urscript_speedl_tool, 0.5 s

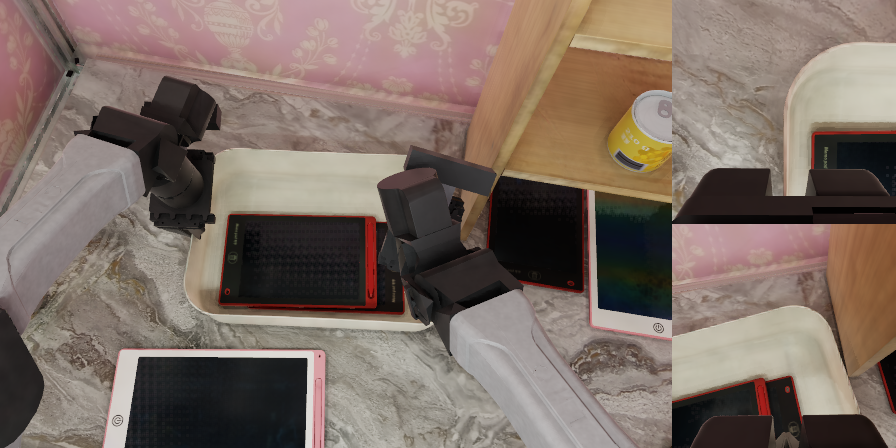R 92 668 286, 6 71 70, 96 15 -23, 0. L -191 709 318, 1 97 24, 100 0 -3, 3. Camera 775, 0 91 42, 100 -1 0

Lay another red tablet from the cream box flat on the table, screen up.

speedl(in_tool([-0.055, -0.006, 0.085, 0.00, -0.09, -0.13]), a=5) # right
rq_move(255) # right
speedl(in_tool([0.000, 0.000, 0.000, 0.00, 0.00, 0.00]), a=5) # left
rq_move(255) # left
